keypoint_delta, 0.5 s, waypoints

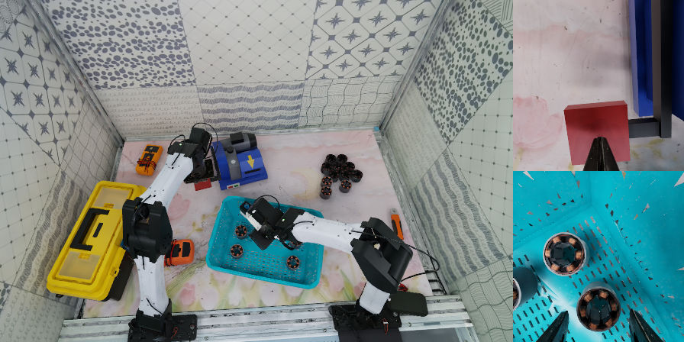R 2 934 375, -31 91 29, 66 -2 75, 55. L -209 880 563, -6 96 29, 98 1 19, 2. Camera 995, -1 83 56, 100 1 0

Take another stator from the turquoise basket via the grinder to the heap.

R497531504501499502495500495 L500500500496500499504500501
